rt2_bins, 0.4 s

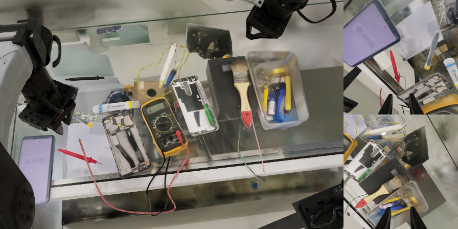R 375 -224 215, 27 14 -95, 65 -76 8, 28. L 360 218 105, -14 1 -99, 67 -73 -11, 25. Camera 20 93 740, 40 -15 -90, -35 -94 0

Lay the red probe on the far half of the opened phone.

0 128 128 128 128 127 129 179 117 137 106 117 135 145 186
